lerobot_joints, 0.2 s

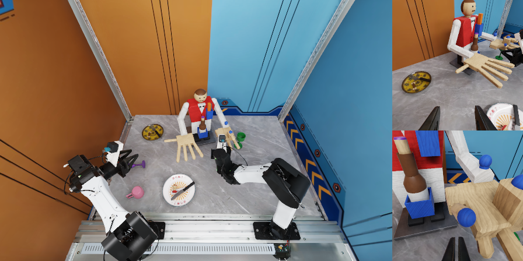R joints 45 104 48 39 45 13, 403 -68 144, 97 -2 -23, -1 -100 2, 5. L joints 48 59 55 -60 74 63, 246 337 286, 80 -55 -25, -57 -82 0, 41. Camera -123 55 885, 64 1 -77, 0 -100 -1
{"right_j1.pos": 45.3, "right_j2.pos": 103.5, "right_j3.pos": 47.6, "right_j4.pos": 38.6, "right_j5.pos": 44.6, "right_j6.pos": 12.7, "right_grip.pos": 5, "left_j1.pos": 48.4, "left_j2.pos": 59.0, "left_j3.pos": 55.3, "left_j4.pos": -60.3, "left_j5.pos": 74.2, "left_j6.pos": 63.3, "left_grip.pos": 43}

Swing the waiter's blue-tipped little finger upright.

{"right_j1.pos": 45.3, "right_j2.pos": 100.4, "right_j3.pos": 48.2, "right_j4.pos": 36.3, "right_j5.pos": 44.6, "right_j6.pos": 12.7, "right_grip.pos": 6, "left_j1.pos": 48.4, "left_j2.pos": 59.0, "left_j3.pos": 55.3, "left_j4.pos": -60.3, "left_j5.pos": 74.2, "left_j6.pos": 63.3, "left_grip.pos": 44}
